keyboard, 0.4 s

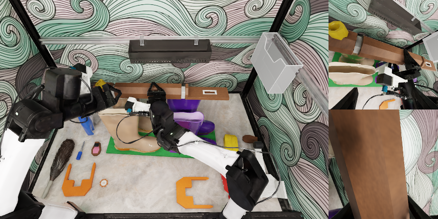R -53 532 543, -18 -3 98, 14 -99 -1, 68. L -186 443 425, 39 53 75, 85 -53 -6, 78. Camera 888, -1 77 64, 100 1 0

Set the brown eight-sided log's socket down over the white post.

R> f7 x40
